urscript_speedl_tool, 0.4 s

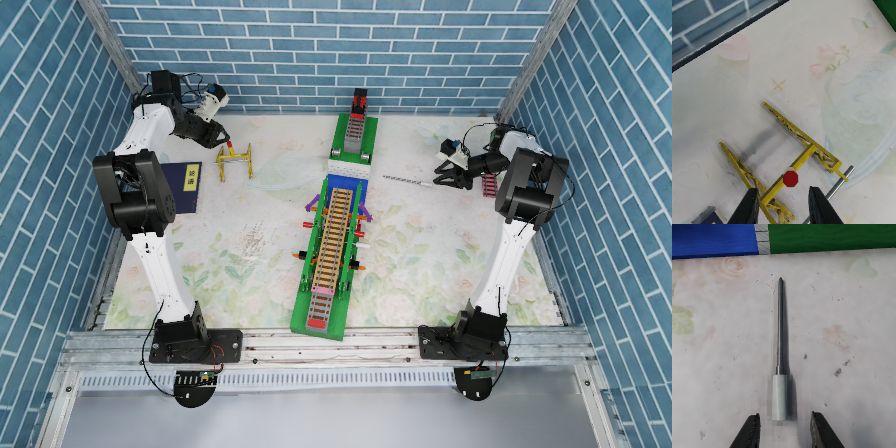R 316 841 638, -74 65 18, 24 1 97, 32. L -293 748 696, 40 78 48, 80 -5 -60, 33. Camera 890, 2 87 49, 100 -2 0

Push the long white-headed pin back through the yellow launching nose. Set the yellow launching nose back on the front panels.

speedl(in_tool([-0.017, -0.006, 0.030, 0.00, 0.00, 0.00]), a=5) # right
rq_move(165) # right
speedl(in_tool([-0.017, 0.004, 0.032, 0.00, 0.00, 0.00]), a=5) # left
rq_move(165) # left
